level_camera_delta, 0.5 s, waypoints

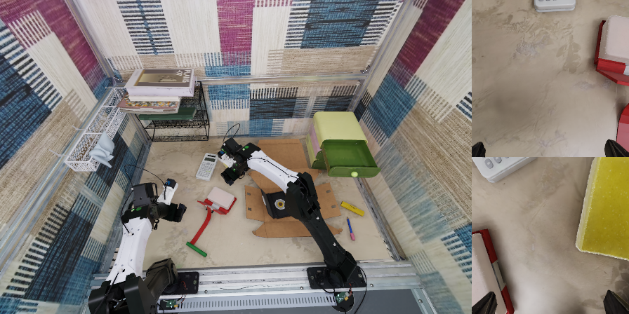R -32 801 532, -23 95 23, 70 0 72, 90. L -277 768 363, 18 82 54, 95 -1 -31, 94. Camera 883, -2 78 63, 100 3 0

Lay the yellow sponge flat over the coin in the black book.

R533510559507523504501 L500500500500500500501
